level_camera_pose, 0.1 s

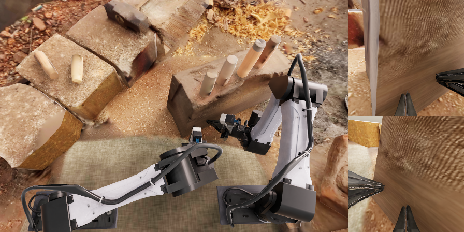R 157 721 258, -91 15 40, 39 -10 92, 0. L 91 725 227, 7 15 99, 100 -2 -7, 0. Camera 784, 1 93 37, 100 -1 0
R539680315409515540539490592000 L523681307507515599600498493000

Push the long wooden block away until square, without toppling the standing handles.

R537680319409515539537487592000 L515681311492512599600499508000
